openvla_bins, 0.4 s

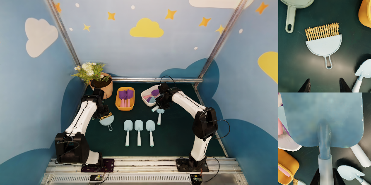R 155 113 901, -24 47 85, 57 78 -26, 20. L -257 163 805, -4 49 87, 95 -25 18, 43. Camera 872, 3 -65 -76

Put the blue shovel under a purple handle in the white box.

120 92 156 141 116 125 24 128 128 128 128 128 128 125
